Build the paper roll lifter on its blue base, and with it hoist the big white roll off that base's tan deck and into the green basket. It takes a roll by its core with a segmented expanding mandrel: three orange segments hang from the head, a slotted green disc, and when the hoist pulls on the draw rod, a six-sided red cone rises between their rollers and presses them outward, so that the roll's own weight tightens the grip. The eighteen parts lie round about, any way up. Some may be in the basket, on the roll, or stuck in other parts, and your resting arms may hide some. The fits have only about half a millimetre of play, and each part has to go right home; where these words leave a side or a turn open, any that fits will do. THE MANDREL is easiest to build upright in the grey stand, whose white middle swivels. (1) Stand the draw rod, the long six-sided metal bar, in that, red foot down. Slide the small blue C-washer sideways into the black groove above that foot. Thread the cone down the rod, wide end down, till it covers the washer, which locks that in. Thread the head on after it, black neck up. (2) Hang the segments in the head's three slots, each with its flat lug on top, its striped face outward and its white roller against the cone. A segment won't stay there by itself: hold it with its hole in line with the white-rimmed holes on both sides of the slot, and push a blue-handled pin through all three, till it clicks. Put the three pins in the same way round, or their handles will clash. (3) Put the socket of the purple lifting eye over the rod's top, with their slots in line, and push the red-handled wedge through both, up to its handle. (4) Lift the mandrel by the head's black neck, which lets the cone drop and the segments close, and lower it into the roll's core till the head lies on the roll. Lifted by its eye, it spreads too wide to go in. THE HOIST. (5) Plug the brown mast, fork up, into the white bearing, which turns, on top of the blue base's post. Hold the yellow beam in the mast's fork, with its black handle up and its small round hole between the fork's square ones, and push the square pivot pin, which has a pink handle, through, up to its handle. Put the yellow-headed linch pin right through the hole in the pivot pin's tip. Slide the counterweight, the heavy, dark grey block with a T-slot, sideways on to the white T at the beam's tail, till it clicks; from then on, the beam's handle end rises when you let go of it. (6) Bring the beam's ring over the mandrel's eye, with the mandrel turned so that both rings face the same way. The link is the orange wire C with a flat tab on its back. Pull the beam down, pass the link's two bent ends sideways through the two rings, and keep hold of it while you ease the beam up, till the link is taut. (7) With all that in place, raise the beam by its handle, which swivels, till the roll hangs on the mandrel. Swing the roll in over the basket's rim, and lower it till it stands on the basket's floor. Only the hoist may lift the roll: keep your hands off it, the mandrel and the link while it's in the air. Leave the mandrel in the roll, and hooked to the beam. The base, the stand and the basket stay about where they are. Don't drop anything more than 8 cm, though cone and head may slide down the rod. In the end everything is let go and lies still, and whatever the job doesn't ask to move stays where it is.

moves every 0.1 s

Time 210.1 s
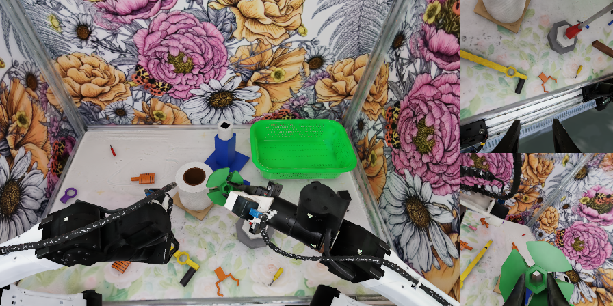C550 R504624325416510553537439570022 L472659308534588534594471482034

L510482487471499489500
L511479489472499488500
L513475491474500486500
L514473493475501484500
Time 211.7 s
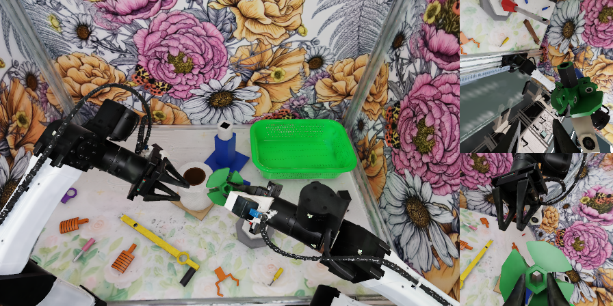C550 R504624325416510553537439570022 L481629326583555488555425536034

L501463513486499479500
L501464517486499480500
L504475519483498483500
L508487520480499486500
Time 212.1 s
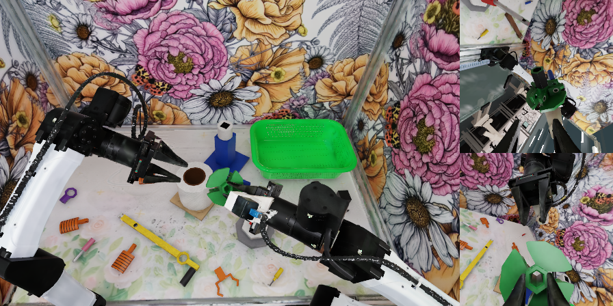C550 R504624325416510553537439570022 L481623334590540486542423548034

L514494514480500489500
L518497512482502490500
L514494506487502492500
L513496503489501495500
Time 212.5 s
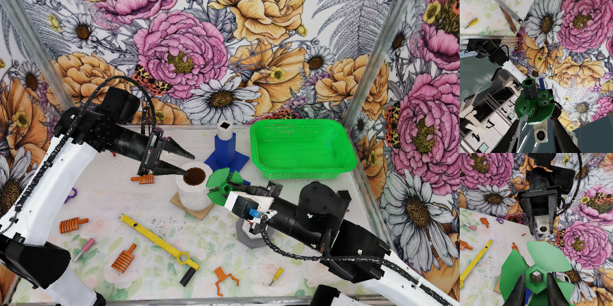C550 R504624325416510553537439570022 L484625340593534484537428559034

L512499498490501497500
L512503497490501499500
L509500497493501498500
L506498494494501498500
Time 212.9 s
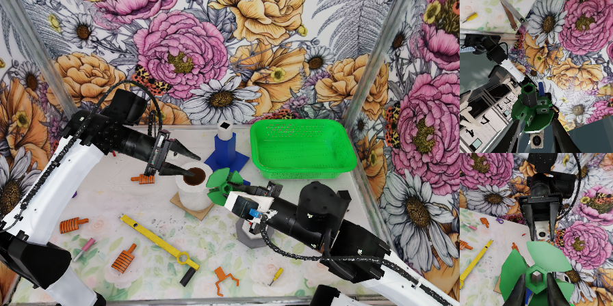C550 R504624325416510553537439570022 L487627340593533482537432564034

L505499492494501499500
L505498488493502499500
L504496486494502499500
L503496485494502499500
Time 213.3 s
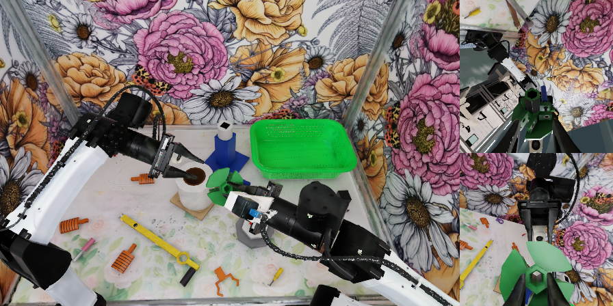C550 R504624325416510553537439570022 L489630340592533479538437568034

L501495485495502499500
L500491487497502498500
L499489488498502498500
L499489489
L499489488
L499489489
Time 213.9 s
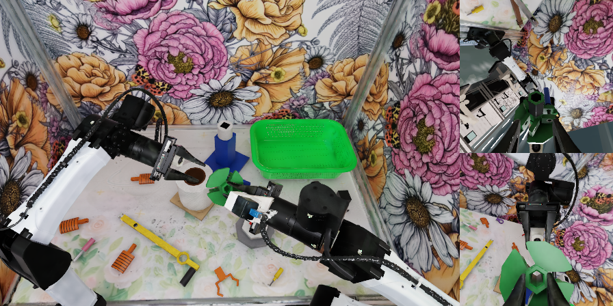C550 R504624325416510553537439570022 L489631339592533478539439569034

L499489489
L498489491
L499491494
L500494497
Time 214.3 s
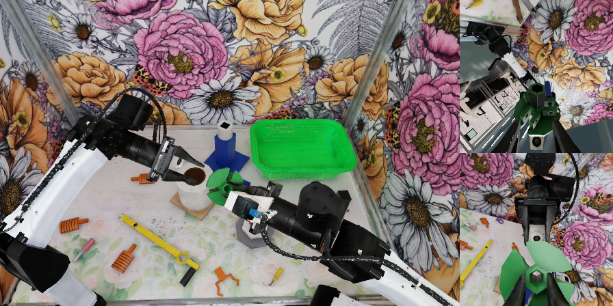C550 R504624325416510553537439570022 L489629336592532477539439569034

L500498499
hold
hold
hold
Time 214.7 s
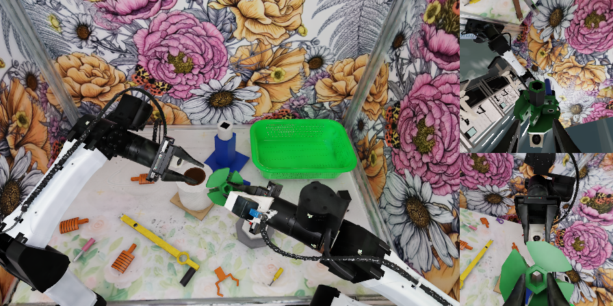C550 R504624325416510553537439570022 L489628336592531476539439569034

hold
L507498506505498498500
L512495511509497497500
L517498510509497497500
L519504508507496499500
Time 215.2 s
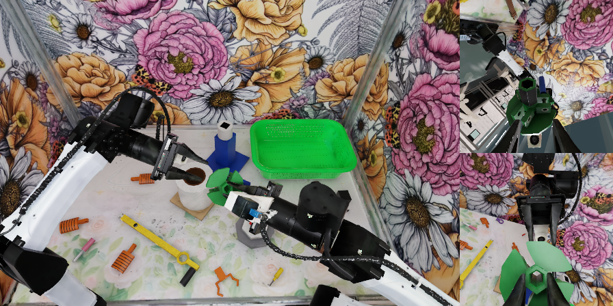C550 R504624325416510553537439570022 L492626336593529477537435566034

L519511505503496501500
L517513504501496502500
L514511505501496502500
L511510505501496502500
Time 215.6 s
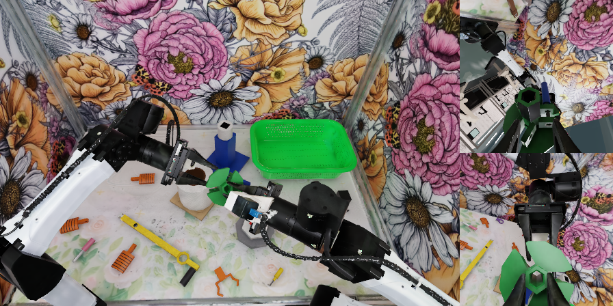C550 R504624325416510553537439570022 L497628334593529476537436567034

L508510504501496502500
L507510503501496502500
L507510503501496502500
L506510503501497503500
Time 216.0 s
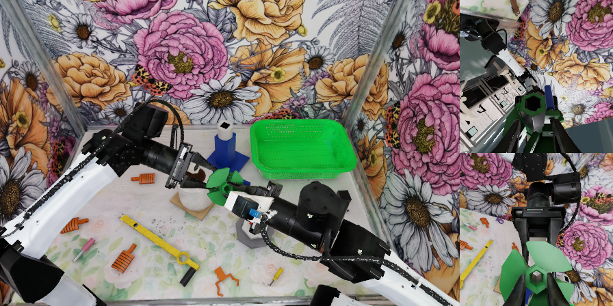C550 R504624325416510553537439570022 L499629333592529475538438568034

L506510503501497503500
L504509505501497503500
L503509505501497502500
L503509506502497502500
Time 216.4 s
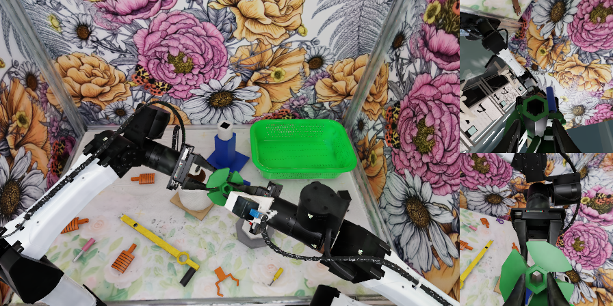C550 R504624325416510553537439570022 L500630332592530474539439569034

L503509506502497502500
L502508506502497502500
L502507507502497501500
L501506506502497501500
